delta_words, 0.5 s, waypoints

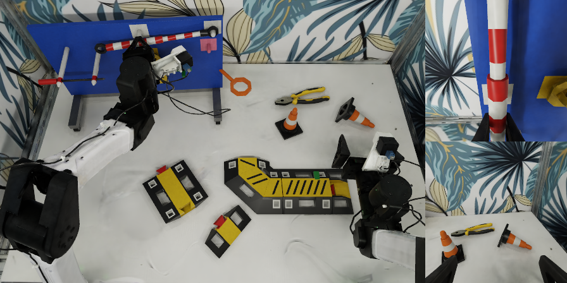R 342 701 374, 8 8 99, 100 2 -8, 91. L -187 574 577, -17 3 99, 1 100 -3, 16. Camera 861, -2 88 48, 100 2 0

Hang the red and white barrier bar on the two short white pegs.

R right 0 L right 42 away 8 tipaway 1 ccw 2 tipleft 1 close 15
